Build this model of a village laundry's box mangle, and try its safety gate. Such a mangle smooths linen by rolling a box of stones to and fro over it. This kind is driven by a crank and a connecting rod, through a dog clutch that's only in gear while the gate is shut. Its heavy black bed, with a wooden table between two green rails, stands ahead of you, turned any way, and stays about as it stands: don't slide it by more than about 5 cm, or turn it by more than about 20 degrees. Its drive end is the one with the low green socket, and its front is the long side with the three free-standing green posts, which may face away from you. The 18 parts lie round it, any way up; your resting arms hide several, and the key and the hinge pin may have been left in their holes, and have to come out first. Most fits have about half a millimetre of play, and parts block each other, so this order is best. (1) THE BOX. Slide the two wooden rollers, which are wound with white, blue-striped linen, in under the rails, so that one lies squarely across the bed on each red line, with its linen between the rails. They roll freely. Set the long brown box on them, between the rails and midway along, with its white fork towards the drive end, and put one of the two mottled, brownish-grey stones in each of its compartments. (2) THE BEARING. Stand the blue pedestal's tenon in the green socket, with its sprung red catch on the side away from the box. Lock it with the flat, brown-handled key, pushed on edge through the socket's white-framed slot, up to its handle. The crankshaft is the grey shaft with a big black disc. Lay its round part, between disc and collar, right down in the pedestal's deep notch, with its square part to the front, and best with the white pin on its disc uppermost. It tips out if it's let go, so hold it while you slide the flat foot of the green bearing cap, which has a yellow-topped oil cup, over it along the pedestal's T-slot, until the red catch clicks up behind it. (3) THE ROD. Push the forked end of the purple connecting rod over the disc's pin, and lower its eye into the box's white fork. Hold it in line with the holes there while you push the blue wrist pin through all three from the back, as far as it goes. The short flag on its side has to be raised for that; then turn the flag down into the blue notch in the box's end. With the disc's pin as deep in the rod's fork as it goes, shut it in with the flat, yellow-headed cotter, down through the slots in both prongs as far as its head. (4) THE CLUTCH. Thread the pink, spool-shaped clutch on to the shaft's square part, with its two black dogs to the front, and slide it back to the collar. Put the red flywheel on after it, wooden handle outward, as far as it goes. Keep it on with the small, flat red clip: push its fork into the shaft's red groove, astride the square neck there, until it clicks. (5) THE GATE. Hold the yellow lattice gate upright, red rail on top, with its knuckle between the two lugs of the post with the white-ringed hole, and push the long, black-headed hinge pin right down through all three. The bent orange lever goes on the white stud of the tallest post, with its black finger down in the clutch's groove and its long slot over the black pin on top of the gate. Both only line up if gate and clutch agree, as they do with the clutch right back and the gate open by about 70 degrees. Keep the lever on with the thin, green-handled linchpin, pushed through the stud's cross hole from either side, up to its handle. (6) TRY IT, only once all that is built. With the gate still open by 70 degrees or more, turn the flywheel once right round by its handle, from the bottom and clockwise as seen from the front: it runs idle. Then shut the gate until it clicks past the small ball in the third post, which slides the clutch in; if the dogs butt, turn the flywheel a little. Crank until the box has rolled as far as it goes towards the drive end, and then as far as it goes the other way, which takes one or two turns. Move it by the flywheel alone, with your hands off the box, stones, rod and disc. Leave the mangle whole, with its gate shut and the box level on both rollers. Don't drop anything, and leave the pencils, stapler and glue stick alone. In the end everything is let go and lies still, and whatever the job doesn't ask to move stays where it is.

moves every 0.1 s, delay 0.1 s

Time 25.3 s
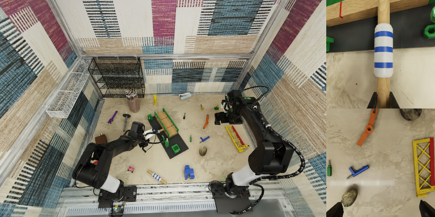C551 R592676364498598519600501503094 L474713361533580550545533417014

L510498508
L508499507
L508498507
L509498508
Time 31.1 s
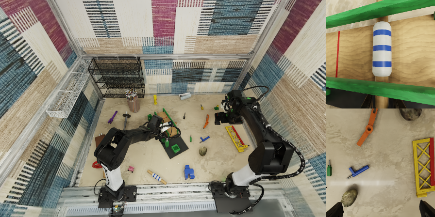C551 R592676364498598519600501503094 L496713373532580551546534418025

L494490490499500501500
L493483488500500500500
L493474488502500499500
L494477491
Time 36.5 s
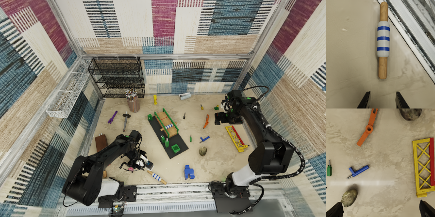C551 R592676364498598519600501503094 L472709309542587473448498415032

hold
hold
hold
hold
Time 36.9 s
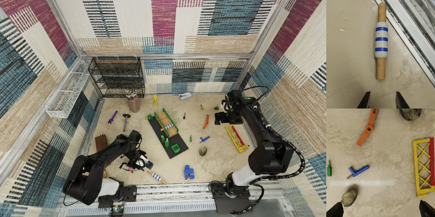C551 R592676364498598519600501503094 L472709309541587472448497415032

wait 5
L506507504503499500500
L511514506504499499500
L513520504504499499500
L513521500
L510515501
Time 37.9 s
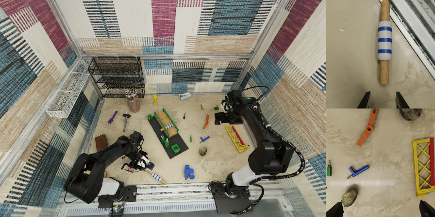C551 R592676364498598519600501503094 L474713309542587473448499415032

L509511502
L508510502
L507511499500499499500
L506509499
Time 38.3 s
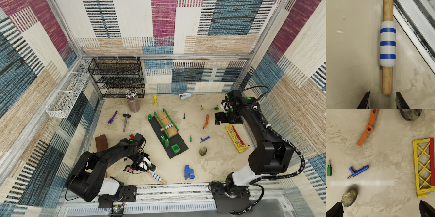C551 R592676364498598519600501503094 L476716308542587474448500415032

L505508497
L505507495500500500500
L504507493
L504506495499500500500
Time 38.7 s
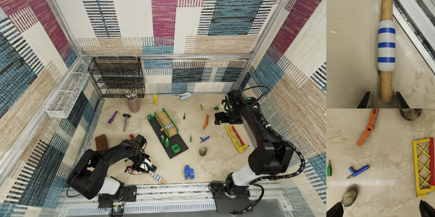C551 R592676364498598519600501503094 L477718307541587473447499415032

L503505497
L503504498
L502502498
L502502498
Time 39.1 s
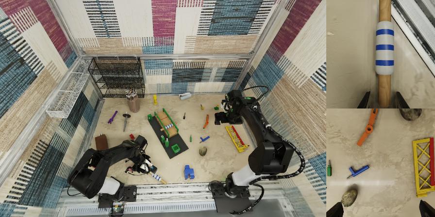C551 R592676364498598519600501503094 L477719307541587473447498415032

L502502498
L502502498
L502501499
hold
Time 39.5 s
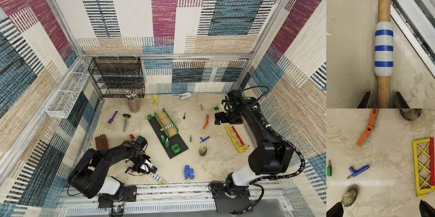C551 R592676364498598519600501503094 L477720306541587473448498415032

hold
L501500500500500500468
L500500499500500500468
L500500499500500500487
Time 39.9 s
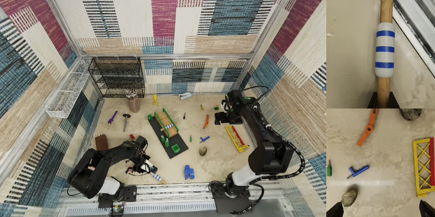C551 R592676364498598519600501503094 L477720307541587473448498415014

L500500499500500500487
L499500500500500500487
L498494497498500501490
L496487494497500502490
L496481494497500502490
L498475497
L502473504501500499490
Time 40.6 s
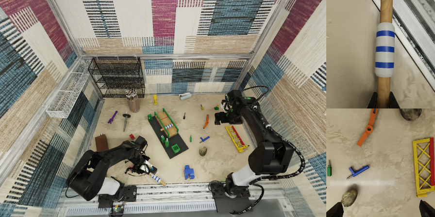C551 R592676364498598519600501503094 L477716305541587471448496415014

L503474506502500499490
L502481504
L501488502
L500492500
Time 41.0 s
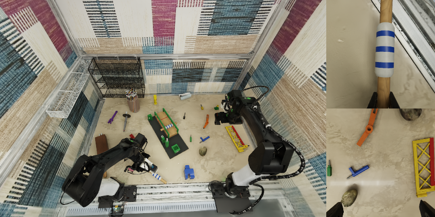C551 R592676364498598519600501503094 L477712306541587473448498415014

L501494501
L501494502
L501494503
L501494503
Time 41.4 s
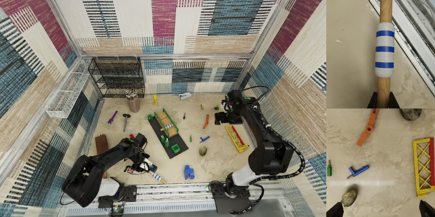C551 R592676364498598519600501503094 L477711306541587472448497415014

L501495503
L500498501
hold
hold
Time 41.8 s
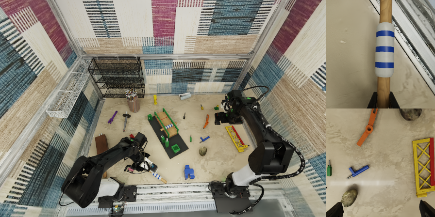C551 R592676364498598519600501503094 L477710306541587472448498415014

hold
L493491505500497501490
L487482509498493502490
L484476520500487502490
L484477526501483503490
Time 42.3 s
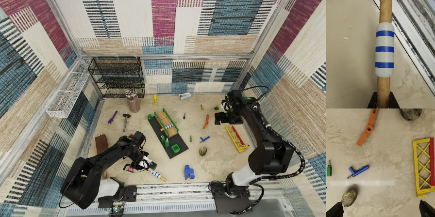C551 R592676364498598519600501503094 L475705310543587476455498411014

L483482527502480503490
L483485528502478504490
L483488531502477504490
L484488535503477503490
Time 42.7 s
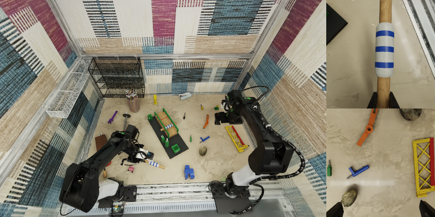C551 R592676364498598519600501503094 L471699319547588488474500403014

L484491541504476503490
L484494546505476503490
L489498536504482503490
L490502540504483502490
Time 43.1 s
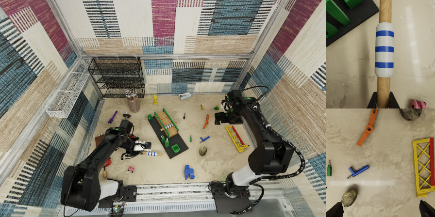C551 R592676364498598519600501503094 L467696329547588500496503400014

L491504545505483502490
L490504546506484502490
L491506551507484501490
L491507554507483501490
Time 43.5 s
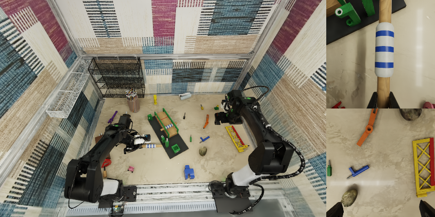C551 R592676364498598519600501503094 L466697338546588508510503401014

L491508554506483501490
L491510556507483501490
L490511557508483500490
L490511554507484500490
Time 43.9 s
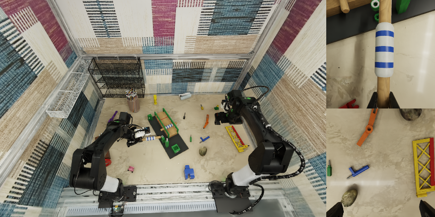C551 R592676364498598519600501503094 L464700350545588515525504403014

L490513556507484500490
L490513555507484500490
L490512552507485500490
L491512547507487501490
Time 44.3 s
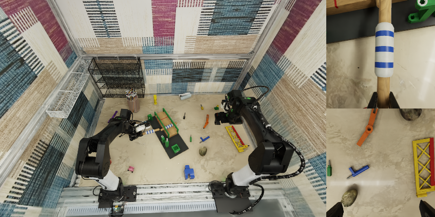C551 R592676364498598519600501503094 L463705362544587522537504407014

L492510541507489501490
L493509536506490501490
L492508532506491501490
L492507529505492501490
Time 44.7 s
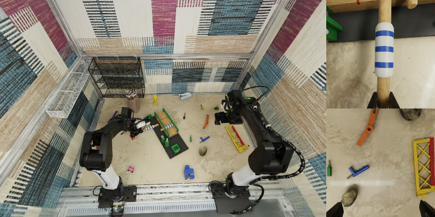C551 R592676364498598519600501503094 L462708369543587526545505411014

L492505526505494501490
L494506523505495502490
L495507521504496502490
L495509519503496502490
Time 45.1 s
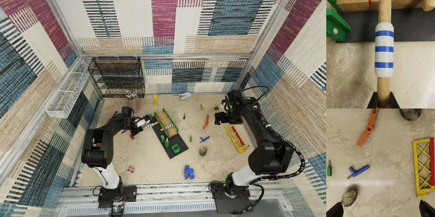C551 R592676364498598519600501503094 L462709372542586528548505412014

L496510519503497502490
L496507517504497502490
L496505516504497502490
L496503515505498502490
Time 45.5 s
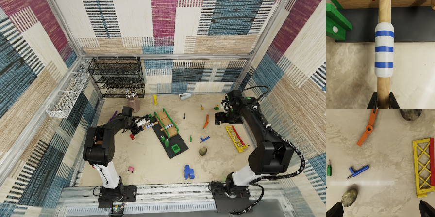C551 R592676364498598519600501503094 L462711373542587527549504413014

L496503514505498502490
L496503514504498503490
L496503513504498503490
L496503511503498502490
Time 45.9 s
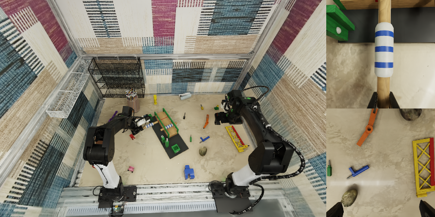C551 R592676364498598519600501503094 L462712375541587529550506413014

L497501508503499501490
L499500505
L499499503
hold
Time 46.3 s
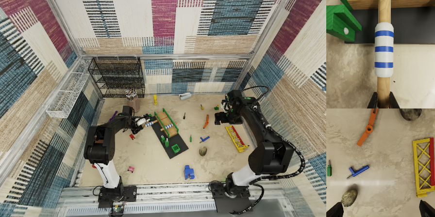C551 R592676364498598519600501503094 L461712377540586532550509414014

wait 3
L502501501
L505501502
L507500504
L510500504
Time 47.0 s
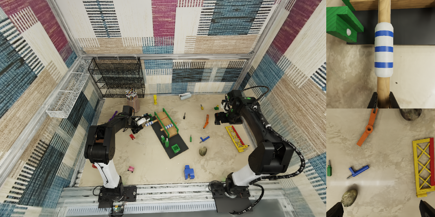C551 R592676364498598519600501503094 L461712378540586532551508414014

L511500504
L513500503
L512501503
L511500504
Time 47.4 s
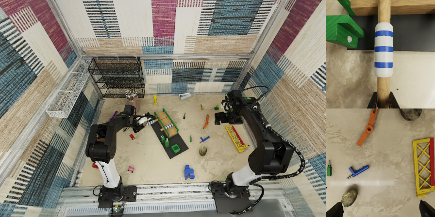C551 R592676364498598519600501503094 L464712380540586532551508414014

L511500504
L511500504
L512500504
L512500504
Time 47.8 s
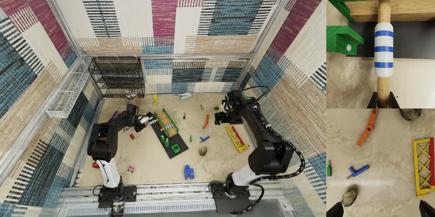C551 R592676364498598519600501503094 L466712381540586531551508414014

L512500505
L511500504
L509500503
L508500502
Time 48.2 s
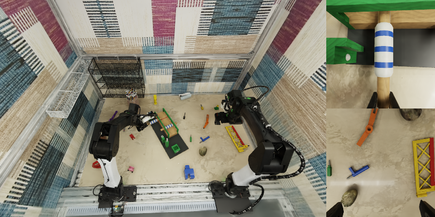C551 R592676364498598519600501503094 L469712382540586531551508414014

L507500502
L508500502
L509499502
L507499502
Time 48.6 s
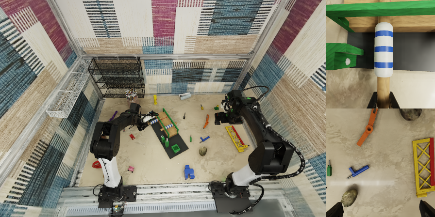C551 R592676364498598519600501503094 L470712383539586531551508414014

L505499501
L504500500
L503501499
L503501499
L504501499
L503501499
L502501499
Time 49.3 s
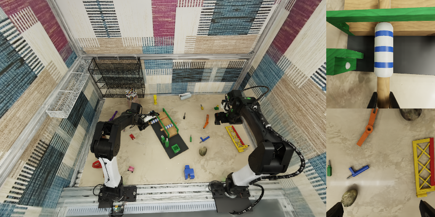C551 R592676364498598519600501503094 L472712383539586532551508414014

L501500500
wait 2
L507501504500499500490
L514501508499498500490
L521500511
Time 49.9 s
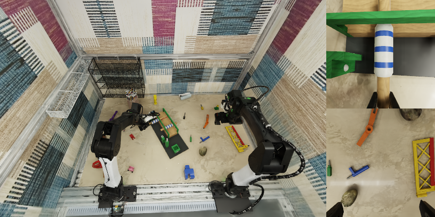C551 R592676364498598519600501503094 L473712384539586532551508414014

L523500511
L514500506
L511500506
L509500506
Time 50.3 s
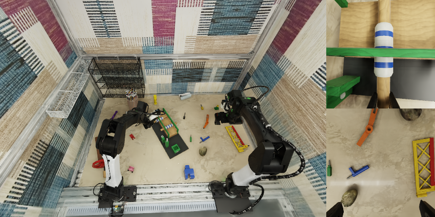C551 R592676364498598519600501503094 L480712387540586532551508414014

L510500507
L509500503
L507501501
L505501500499500501490
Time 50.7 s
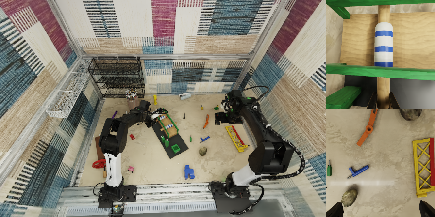C551 R592676364498598519600501503094 L484712390539586533551509415014

L505502501
L506502502
L507501503499501500490
L505501502
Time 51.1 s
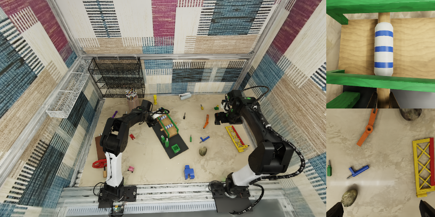C551 R592676364498598519600501503094 L486712391539586533551509414014

L502501499
L500501498
L500501497
L500501497
L500501497
L500501497
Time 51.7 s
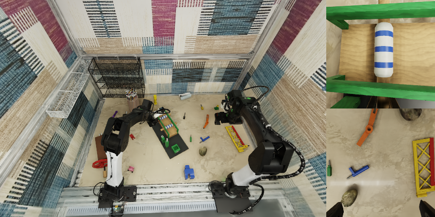C551 R592676364498598519600501503094 L487712391540586533551509414014

L500502498
L500501498
L500502498
L500501499
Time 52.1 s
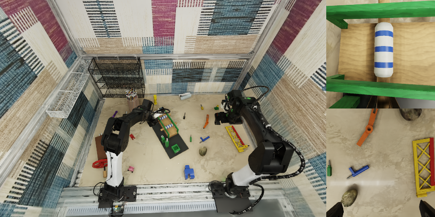C551 R592676364498598519600501503094 L486712391539586532551509414014

L500502499
L500502498
L500501499
L500501499
L500501499
hold
L500501499499500500514
L500501499499500500512
L500501499500500500510
hold
L501496502
